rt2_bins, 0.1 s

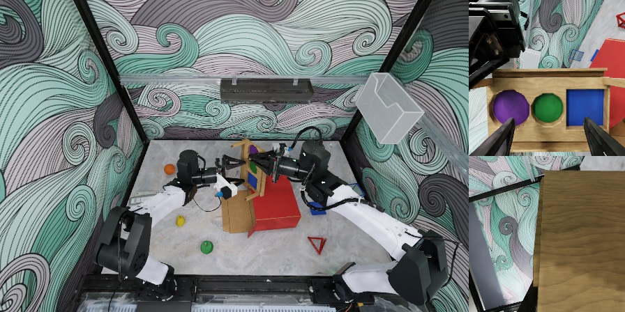R 306 14 371, 36 93 -8, -27 2 -96, 10. L 326 49 270, 21 -98 -7, -28 1 -96, 81. Camera -122 68 884, 65 1 -76, 1 -100 0

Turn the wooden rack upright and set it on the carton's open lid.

0 128 128 128 128 128 128 255 130 123 127 128 128 128 34
